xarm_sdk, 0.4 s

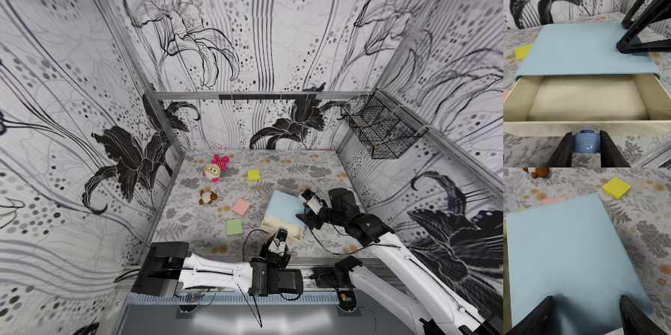R 217 -159 180, 48 54 -69, 75 -67 0, 66. L 117 -48 146, 82 -34 -45, -40 -92 -2, 28. Camera -55 59 799, 64 0 -77, -1 -100 0
right.set_servo_cartesian([216.6, -159.4, 180.5, -179.8, -46.0, 48.1])
right.set_gripper_position(614)
left.set_servo_cartesian([116.6, -48.1, 145.8, -177.1, -63.0, -26.0])
left.set_gripper_position(261)

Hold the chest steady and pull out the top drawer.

right.set_servo_cartesian([207.0, -163.9, 155.2, -178.3, -41.2, 47.7])
right.set_gripper_position(622)
left.set_servo_cartesian([86.5, -32.8, 143.1, -178.0, -61.4, -25.8])
left.set_gripper_position(162)
